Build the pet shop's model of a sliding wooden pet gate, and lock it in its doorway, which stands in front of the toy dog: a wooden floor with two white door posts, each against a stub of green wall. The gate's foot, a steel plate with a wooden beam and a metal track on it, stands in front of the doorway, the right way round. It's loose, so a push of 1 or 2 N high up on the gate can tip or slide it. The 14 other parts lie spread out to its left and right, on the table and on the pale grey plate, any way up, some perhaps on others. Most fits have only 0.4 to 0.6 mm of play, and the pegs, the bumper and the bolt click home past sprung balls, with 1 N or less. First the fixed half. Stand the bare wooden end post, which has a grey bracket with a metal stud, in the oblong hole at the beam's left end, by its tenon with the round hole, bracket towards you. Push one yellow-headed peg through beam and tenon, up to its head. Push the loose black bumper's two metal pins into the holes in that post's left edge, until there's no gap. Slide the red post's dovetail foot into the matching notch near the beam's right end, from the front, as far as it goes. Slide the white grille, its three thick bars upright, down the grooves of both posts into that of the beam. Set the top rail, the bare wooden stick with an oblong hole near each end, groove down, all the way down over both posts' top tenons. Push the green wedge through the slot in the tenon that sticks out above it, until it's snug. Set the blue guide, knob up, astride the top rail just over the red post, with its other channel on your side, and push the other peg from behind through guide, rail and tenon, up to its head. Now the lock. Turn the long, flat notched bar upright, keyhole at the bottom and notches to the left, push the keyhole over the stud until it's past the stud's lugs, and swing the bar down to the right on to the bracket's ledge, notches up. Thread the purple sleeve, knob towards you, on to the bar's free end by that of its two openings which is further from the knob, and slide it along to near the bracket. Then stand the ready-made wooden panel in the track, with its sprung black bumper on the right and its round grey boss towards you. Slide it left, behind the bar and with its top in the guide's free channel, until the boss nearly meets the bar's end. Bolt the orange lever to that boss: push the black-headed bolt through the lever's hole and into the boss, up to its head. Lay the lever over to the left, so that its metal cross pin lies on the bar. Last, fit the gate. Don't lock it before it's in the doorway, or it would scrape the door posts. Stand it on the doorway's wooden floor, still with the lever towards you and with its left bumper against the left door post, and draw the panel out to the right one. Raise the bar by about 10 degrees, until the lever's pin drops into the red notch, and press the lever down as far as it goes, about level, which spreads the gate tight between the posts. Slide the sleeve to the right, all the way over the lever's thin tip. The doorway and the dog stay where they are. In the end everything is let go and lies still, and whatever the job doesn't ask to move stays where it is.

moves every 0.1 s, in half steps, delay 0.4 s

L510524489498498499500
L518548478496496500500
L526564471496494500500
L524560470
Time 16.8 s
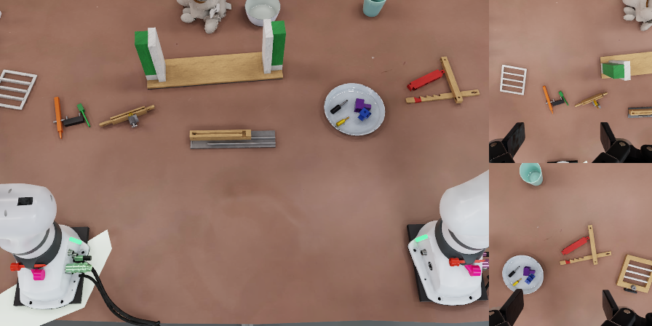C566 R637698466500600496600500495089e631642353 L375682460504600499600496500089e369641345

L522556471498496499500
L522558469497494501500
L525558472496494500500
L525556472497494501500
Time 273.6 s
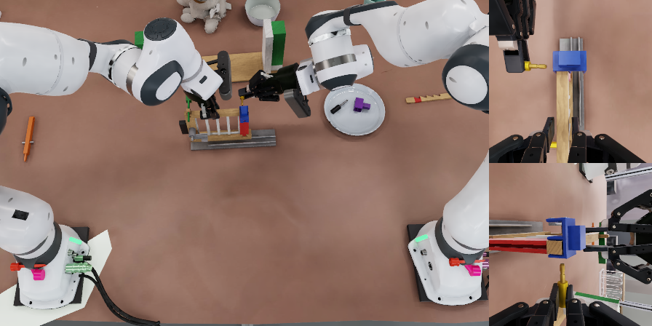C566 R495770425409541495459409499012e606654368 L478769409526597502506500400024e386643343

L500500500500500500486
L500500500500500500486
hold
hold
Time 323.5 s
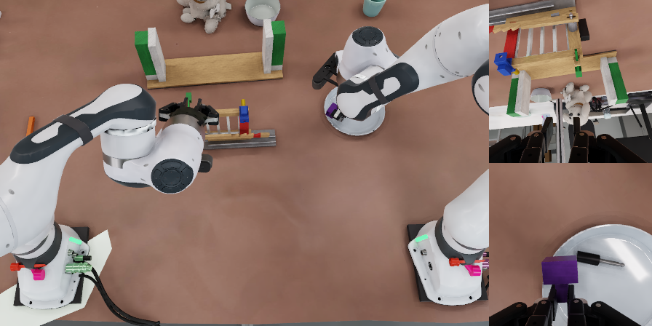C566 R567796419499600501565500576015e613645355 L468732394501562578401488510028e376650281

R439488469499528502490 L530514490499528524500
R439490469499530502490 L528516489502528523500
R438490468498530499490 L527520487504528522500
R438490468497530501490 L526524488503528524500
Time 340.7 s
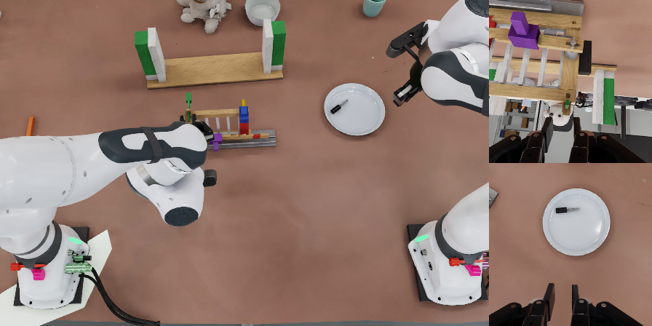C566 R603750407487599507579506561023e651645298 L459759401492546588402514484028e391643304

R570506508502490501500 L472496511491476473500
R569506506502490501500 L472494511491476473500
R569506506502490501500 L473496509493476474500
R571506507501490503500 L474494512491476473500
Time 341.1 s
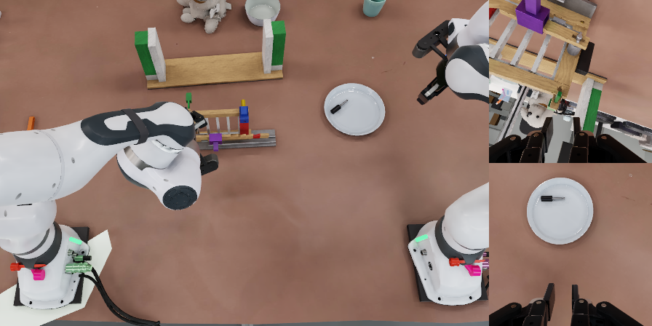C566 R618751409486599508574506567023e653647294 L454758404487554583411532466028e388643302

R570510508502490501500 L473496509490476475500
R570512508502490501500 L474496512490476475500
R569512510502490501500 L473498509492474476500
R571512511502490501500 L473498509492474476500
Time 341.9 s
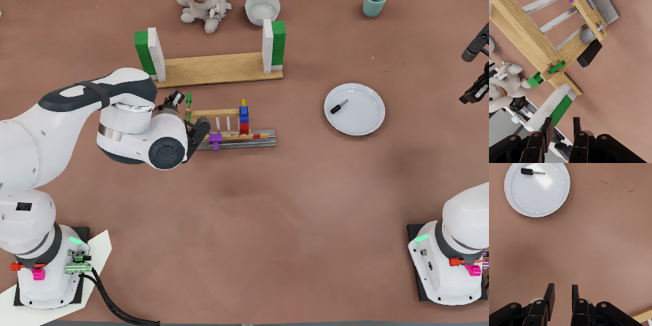C566 R647754411483598508563505577023e654647295 L443757408482570569448553433028e383642300

R566518511502490501500 L474500507490472479500
R568518512502490501500 L475500510489472477500
R566520511502490501500 L475500510490472479500
R569518510501490503500 L475500510490472479500
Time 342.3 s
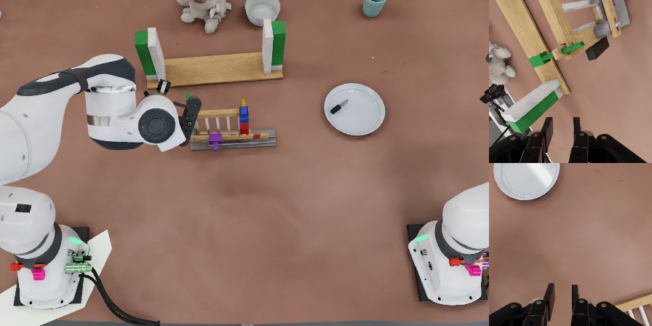C566 R661757413482598509558504581023e656646299 L438756411481578560472554421028e380642301

R566520511503490504500 L475500510489470481500
R566520511503490504500 L475502510489470481500e485494521
R563524512502492501500 L475502510488470483500
R563528512502492501500 L477502511488470483500
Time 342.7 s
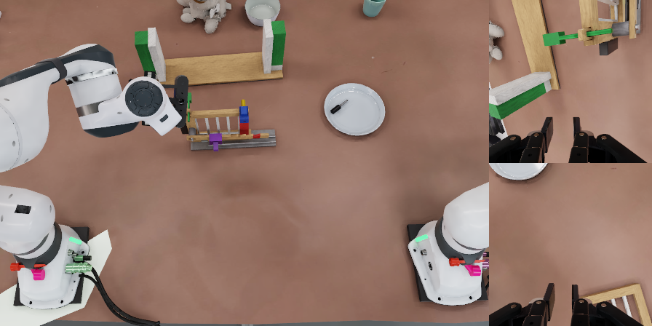C566 R675761415480598508552503585023e658645306 L433756413482585550498551414028e378641303

R563532514502492501500 L477502511488468483500
R562534511502492501500 L477504511488468483500
R562536511502492501500 L476506512488470485500
R560538510501492503500 L476504512488470485500
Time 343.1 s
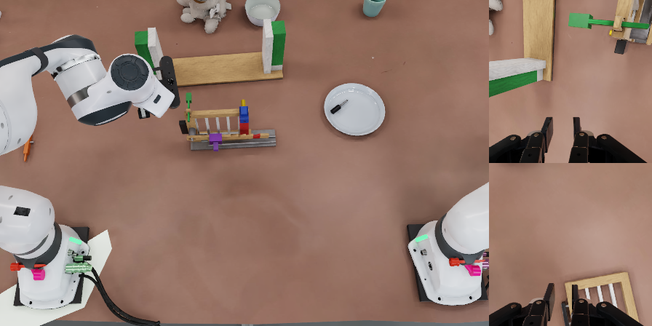C566 R689766416479597509546502589023e660644314 L427757415484591539525542413028e376640306

R560542510501492503500e550522534 L476506512487468487500
R558542509502492501500e565534517 L476510512488468487500
R558542509502492501500 L477512515488468487500
R558540509504492502500 L478512513488468487500
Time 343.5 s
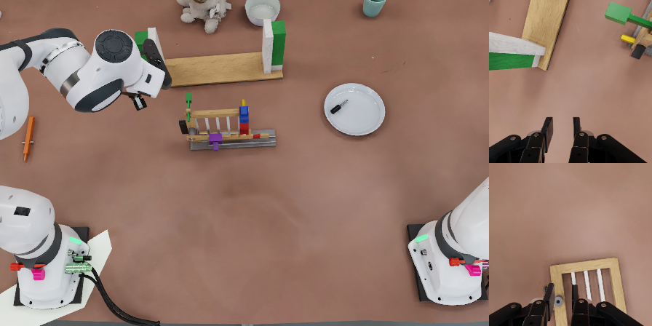C566 R702773418478597508541501591023e665645324 L422758418487595528549530418028e375639310

R537524507 L487506507492480494500
R529520505500496500500 L489504508494484495500
R530518506498494499500 L488508505494480495500
R537524507 L482510509492480494500
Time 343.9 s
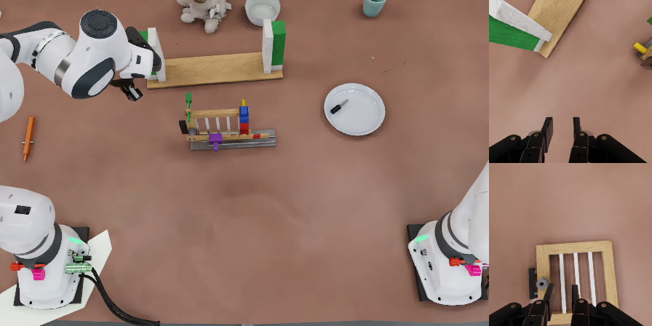C566 R714781419476597509535500594023e675651327 L417760420491598517570518431028e375639315

R524518505501498503500 L490506506496488496500
R509506500 L490504506494484495500
R496496503 L486508506492480494500
R497496501 L481510511492480494500
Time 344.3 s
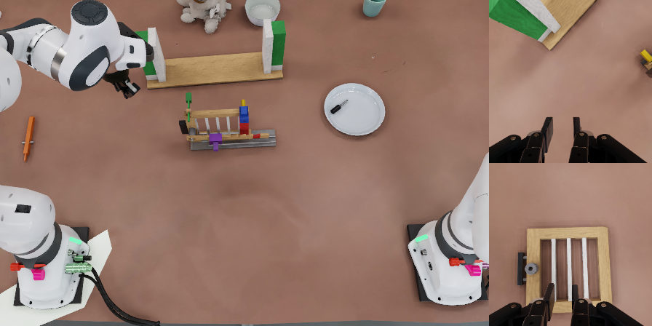C566 R720786420475597508533500595023e682656328 L414762421493599511579512440028e375638318

L492506507496488496500
L495502502496490498500
L494502504496488496500
L487506507494486495500
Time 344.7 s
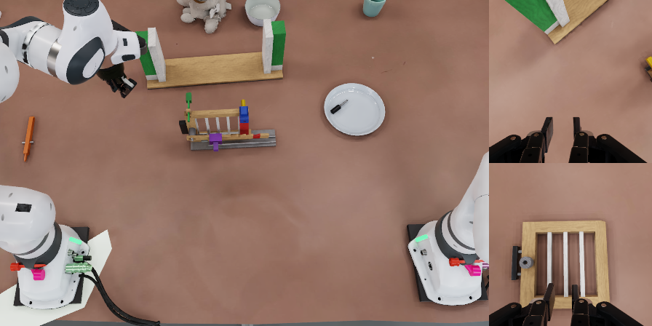C566 R721787420475597508532500595023e685658328 L411763423497600506587506450028e375638321

L487508509494486495500
L493506505495488497500
L498502504498494499500
hold
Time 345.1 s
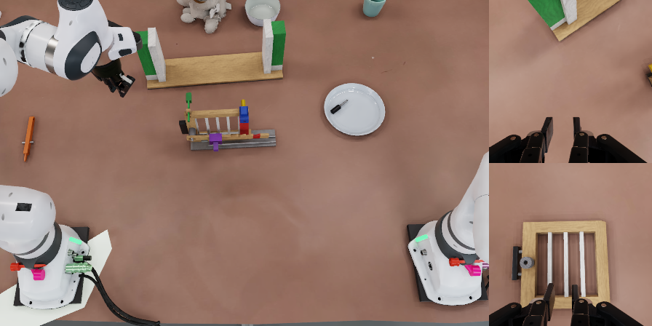C566 R721787420475597508532500595023e685658328 L410764423500600503591502458028e375638324

hold
hold
R496524503
R491546504
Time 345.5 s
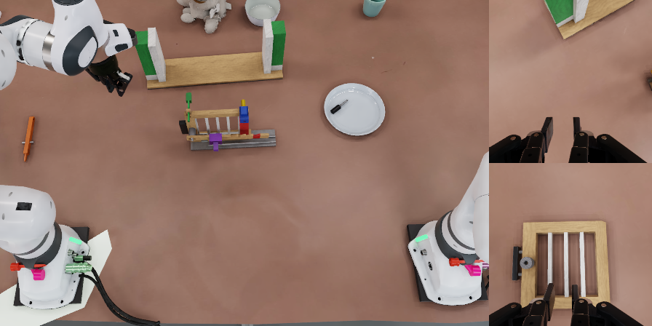C566 R721786420475597508532500595023e685658328 L409765424501600500593499462028e374638326

R488564510
R491556509
R497534505
R498526504
R496528504
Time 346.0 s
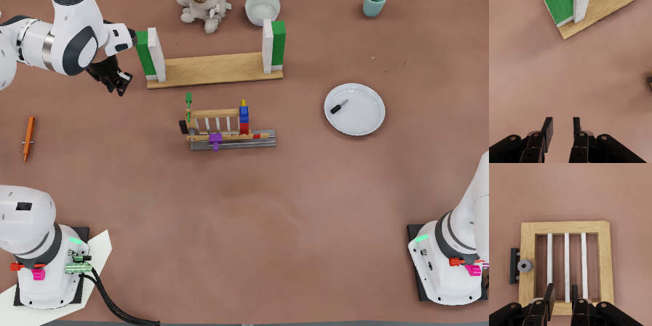C566 R719794421475596508532500595023e687660329 L409765424501600501593500462028e374638326

R496530504
R497524505
R501516503
R498516504
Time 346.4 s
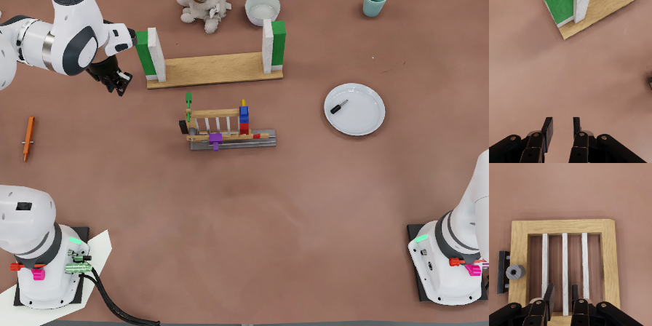C566 R718800421475596508532500595023e690663331 L409765424501600501593500462028e374638326

R498520504
R498518504
R500514504
R500510504
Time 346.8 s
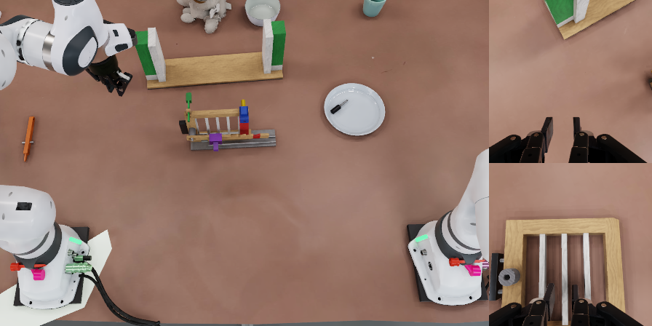C566 R717803422475596508532500595023e692665332 L409765424501600501593500462028e374638326

R501506503
R501506503
R504504502
R502504501
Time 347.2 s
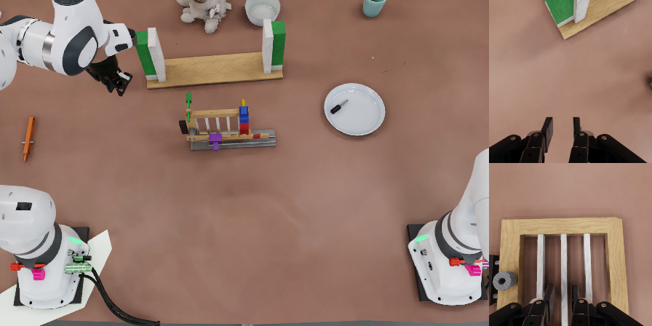C566 R716805422475596508532500595023e693666333 L409765424501600501593500462028e374638326

R501504503
R501504503
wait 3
R500500500501498498477
R500500500501498498477
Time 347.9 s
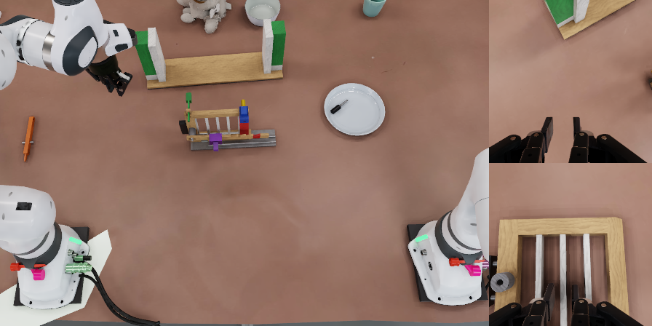C566 R716806422475597508532500595023e693667333 L409765424501600501593500462028e374638326

R500500500500500500479
R501500498500500500488
R501498498500500500493
R500498500500500500493
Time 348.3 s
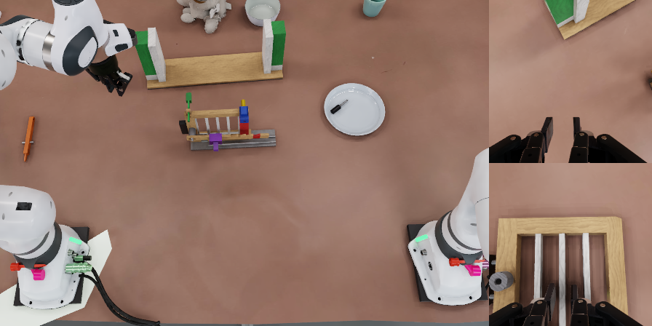C566 R716806422476597509531499595012e693667333 L409765424501600501593500462028e374638326

R500498500500500500493
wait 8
R500486500 L523498516495488502500
R502472501 L545496531488478505500
R500448500 L562494542483476507500
R498436499 L559494543483476507500
R481434497500494496493 L555494537486474506500
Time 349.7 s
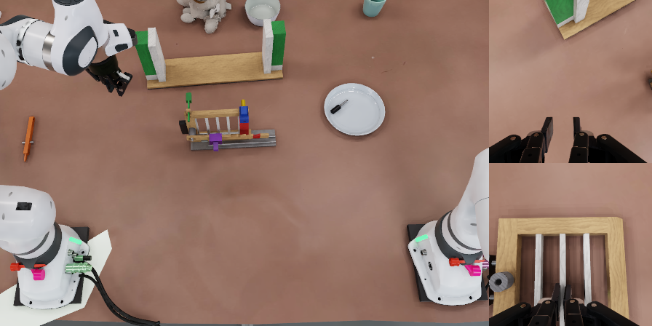C566 R717805422476597509532500595008e692665333 L410765425501600500594500466028e375639330

R469438495497490492493 L557494533485474508500
R473466495498494495493 L535494520491486504500
R468474497497494492493 L536496518488484505500
R458476494499488488493 L546496516486474506500
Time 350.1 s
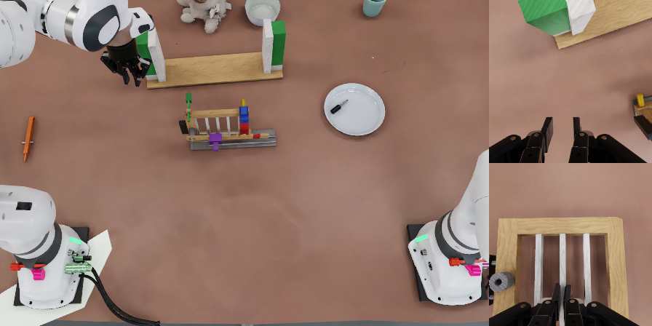C566 R716793422477597508530499595008e687660331 L422765433497599489599501484028e377642344

R437468493498484481493e429454498 L570500522480470508500
R437464493497486480493e419452501 L569504524482470509500
R440470494499486484493 L557502515482470509500
R445472494500486482493 L558498514483470507500
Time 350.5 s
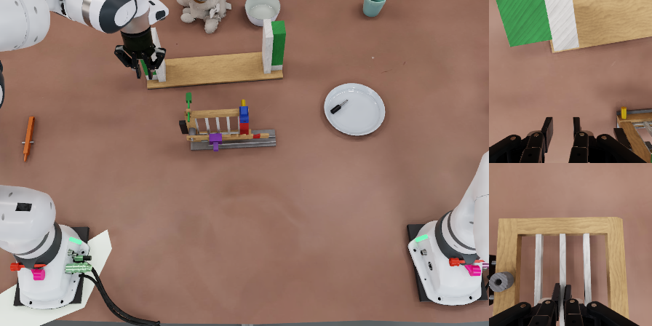C566 R708787422482598505523499597008e676652331 L430764437496598480600504500028e380647356

R453478496499488484493 L562502511481470506500
R464486495499492488493 L562504511483470507500
R472484502502492492493 L561502508482470509500
R474486498501492489493 L559500507482470509500
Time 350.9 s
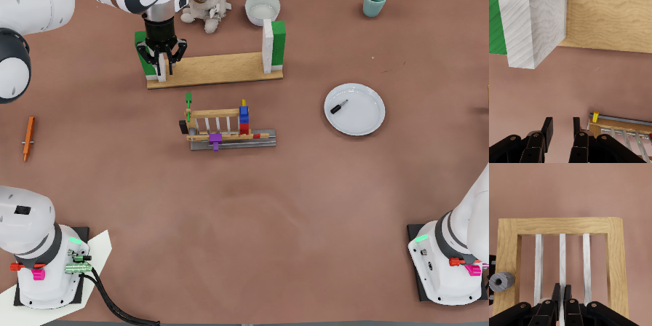C566 R695780420495600502511499599008e662644331 L444766440497594467597511522028e385656370

R453484499501490485493 L557502506481470506500
R440480499499486479493 L557504506481470506500
R432478497502484479493 L556504504481470506500
R437480495503484477493 L557504502483470507500
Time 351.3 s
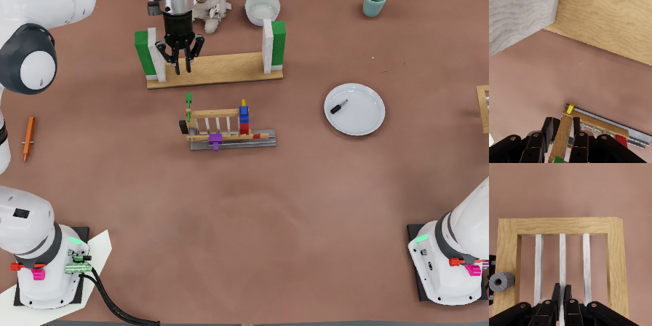C566 R688778419503600500504499600008e654641329 L456767442500589455589521541028e390667380

R439482496503484477493 L558506500483470507500
R437482497503486477493 L556504499483470507500
R436482499505486478493 L554506500483470507500
R437482500505484476493 L552506499483470507500
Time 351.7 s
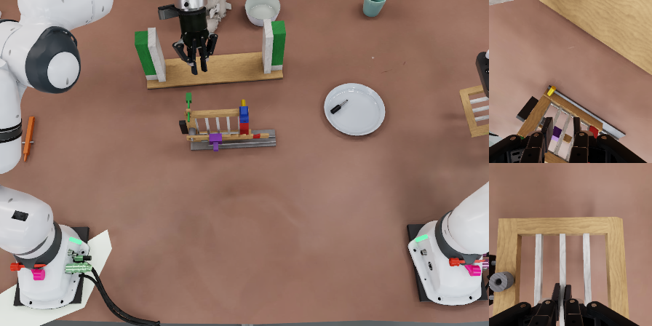C566 R675775418517598501492500600008e653641323 L468769443508583445576531558028e396679387

R437484497505484476493 L553506498483470507500
R435484501505484476493 L553506498483470507500
R433486500507484477493 L552508495483470507500
R433486500507484477493 L550506494481470506500
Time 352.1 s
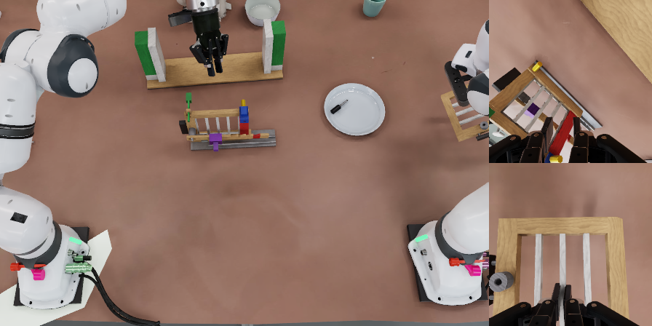C566 R661773417533594505480502598008e651640319 L478771443517577438559543569028e400690391

R433488500509484478493 L550508494482470504500
R434488502509482478493 L550510494484470505500
R432490502509482478493 L547510492483470507500
R433490500511482479493 L547508490483470507500
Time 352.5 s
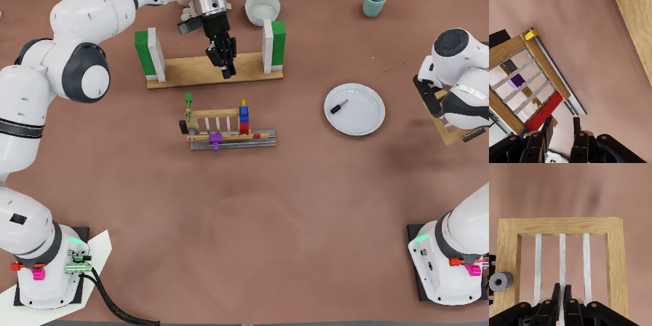C566 R647771415548587513469503595008e647639320 L489774442528570434539555574028e402698393

R429488502511482479493 L546512489484470505500
R431490503513482479493 L544514489484470505500
R428490504512480481493 L540512487483470507500
R428492501512478481493 L538510488483470507500
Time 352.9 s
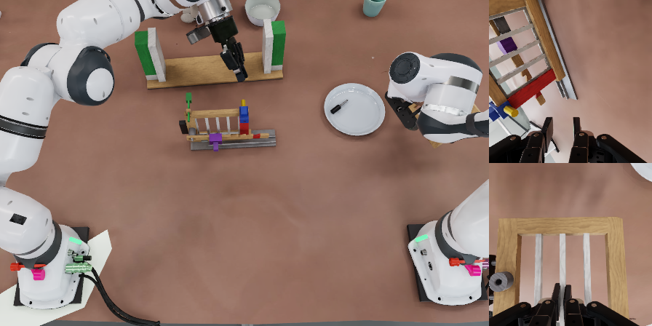C566 R634769414559577524457505590008e641638324 L498776441540563433519566573028e403701394

R429492502513480482493 L535512484484470505500
R428494504513480482493 L534514481484468505500
R427496503513478484493 L526516480485468508500
R428494501513476487493 L522516478485470508500
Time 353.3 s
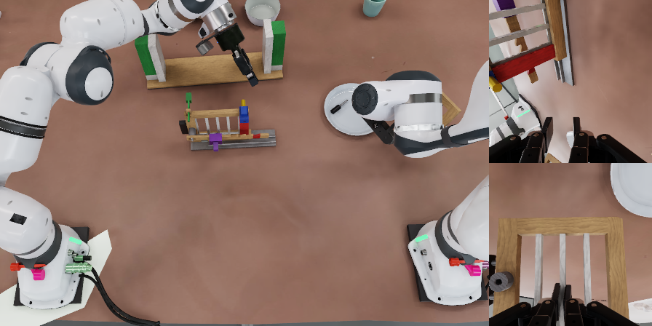C566 R620768413564566538444507583008e632638330 L507780439551557436499575566028e403699393

R426494501513476487493 L518520473484470505500
R428496501513476487493 L513524471484468505500
R424498504513476488493 L509526469484468505500e499462484
R425498502512474490493 L509520469485470508500
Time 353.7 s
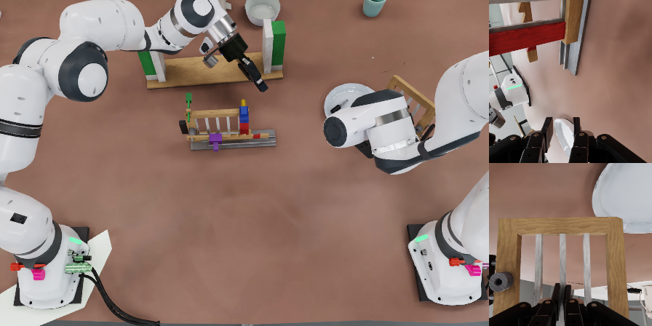C566 R605768413565555553433508573008e621639334 L513784436562554443480581554028e402694392

R426498501513474491493 L507510481491482504500
R426500501513474491493 L504502493
R424502500511472492493 L500492504
R423502501510472494493 L499494502
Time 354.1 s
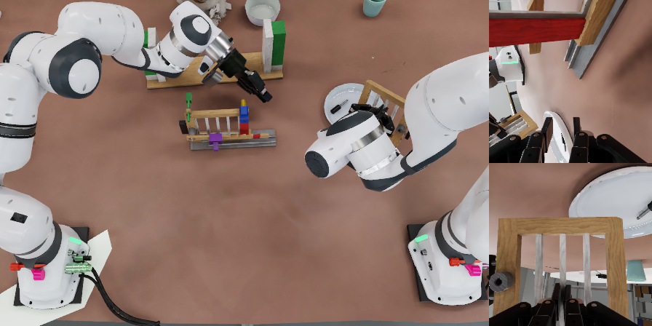C566 R591769412558544568421511561008e610641336 L515790430572550452465586537028e401689390

R426502501511472496493
R424506500511472496493e467516512
R424510500508470497493e470516514
R428510501507472499493
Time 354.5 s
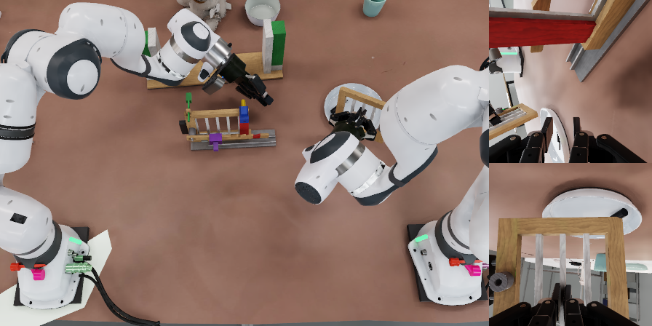C566 R576770411546535581411513545008e601644337 L515790430573550453463586535028e401687389

R428514501504472500493
R424518495504470500493
R431518499504472502493
R444516501504478502493
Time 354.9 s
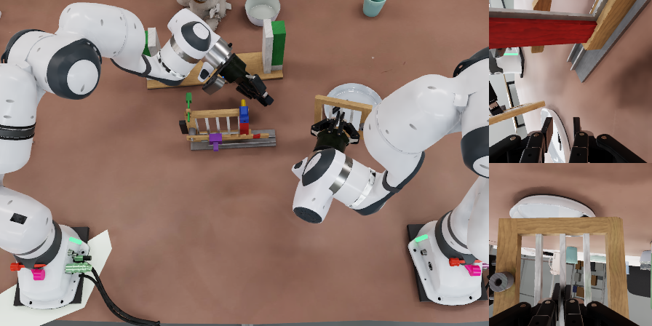C566 R562772410530530591405514526008e595647338 L515790430573550453464586535028e401687389

R454510502503482504493
R470504503501490503493
R475502501501490503493
R472502502502490501493
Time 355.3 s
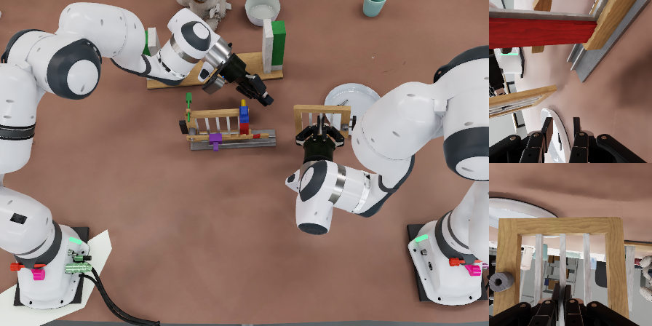C566 R550777409512528595402515508008e590650339 L515790430573550453464586536028e401686389

R470504501502490501493
R477504502501492503493
R477498502503492504493
R479500501501494503493
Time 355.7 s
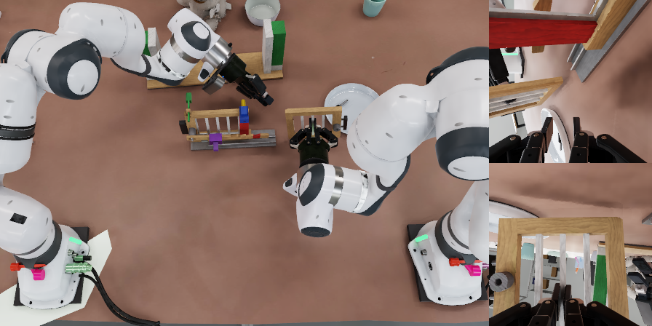C566 R545779409505528596401515501008e588652340 L515790430573550453464586536028e401686389

R479502501501494503493
R477500502501492503493
R485498504502494501493
R492496503
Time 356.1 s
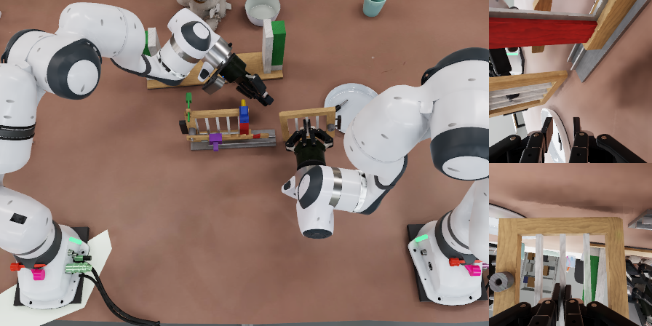C566 R542780409501527596401515497008e586653340 L515790430573550453464586536028e401686389

R493494501
R491492500
R492494503
R492494503
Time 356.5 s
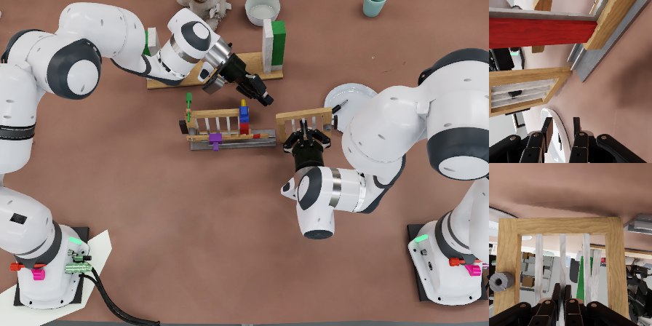C566 R540781409498527596401515494008e585653341 L515790430573550453464586536028e401686389

R495496502
hold
hold
hold
hold
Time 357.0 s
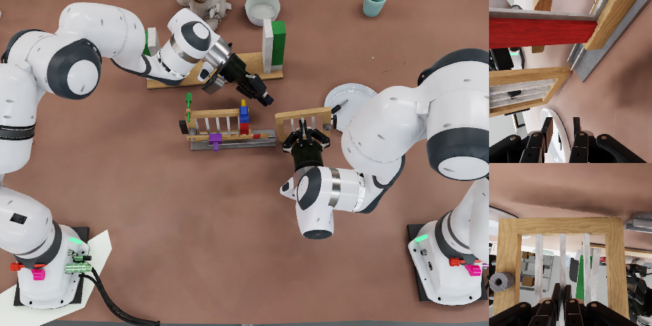C566 R539781409498527596401515494008e585653340 L515790430573550453464586536028e401686389

hold
hold
R496498500502502501493
R488498501
R487500500
R494504499
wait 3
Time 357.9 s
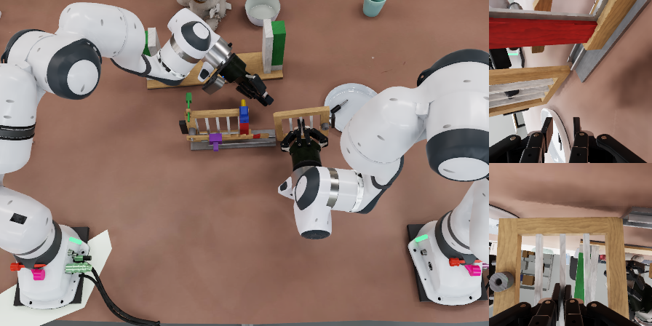C566 R537780409498526597401514494008e585654340 L515790430573550453464586536028e401686389

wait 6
R496500500
R493500501
R491500500
R493500501
R494500499
R491502500
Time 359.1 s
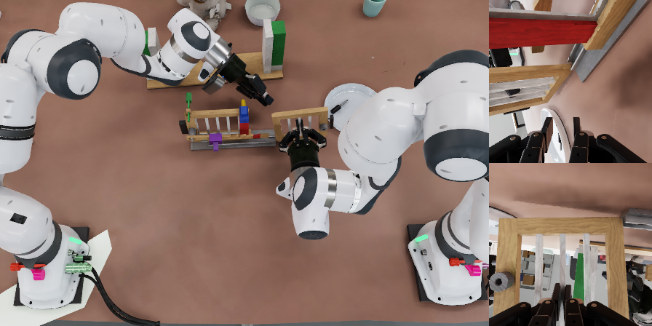C566 R536780409498526597401514494008e584654340 L515790430573550453464586536028e401686389

R492502498
R491502500
R496500500
hold
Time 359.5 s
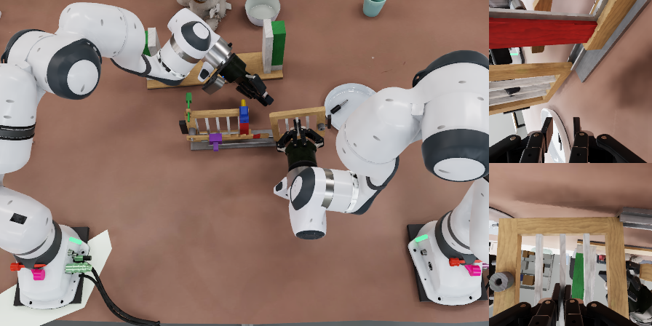C566 R535780409498526597401514494008e583655341 L515790430573550453464586536028e401686389

hold
hold
R487502498500502504493
R474504498500502509493
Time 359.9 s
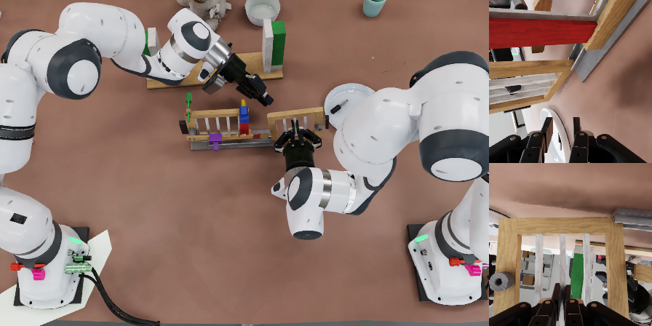C566 R534781409498526597401514494008e583655341 L515790430573550453464586536028e401686389

R463506497499500511493
R467506499500500509493
R470506498499500511493
R467506499501500512493
R470506498500500509493
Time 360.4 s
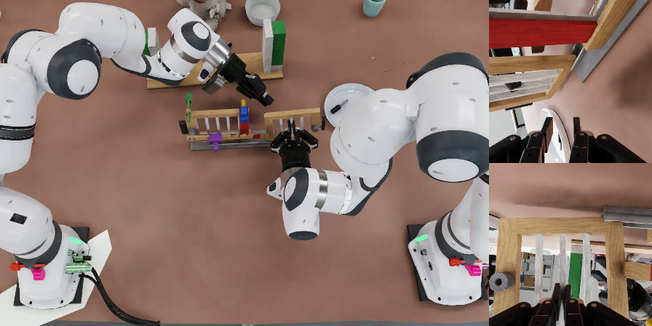C566 R530781408498526597401509495008e581657341 L515790430573550453464586536028e401686389

R469504500501498507493
R471502499
R471502499
R467500499
